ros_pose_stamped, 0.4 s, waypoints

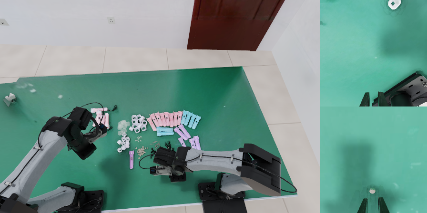R 85 -112 30, 1 3 -100, 100 0 1, 15. L 171 256 145, -1 0 -100, -71 -70 1, 12. Camera -85 -31 900, 52 -3 -85, -7 -100 0
right_pose: {position: {x: 0.0852, y: -0.1117, z: 0.0295}, orientation: {x: -0.708, y: -0.706, z: -0.017, w: 0.007}}
right_gripper: {position: 0.0147}
left_pose: {position: {x: 0.1707, y: 0.2555, z: 0.1455}, orientation: {x: 0.923, y: -0.384, z: -0.005, w: 0.001}}
left_gripper: {position: 0.0116}

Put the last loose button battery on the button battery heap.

right_pose: {position: {x: 0.0849, y: -0.1111, z: 0.0133}, orientation: {x: -0.707, y: -0.708, z: 0.001, w: 0.000}}
right_gripper: {position: 0.0150}
left_pose: {position: {x: 0.1708, y: 0.2555, z: 0.1455}, orientation: {x: 0.923, y: -0.384, z: -0.004, w: 0.002}}
left_gripper: {position: 0.0117}
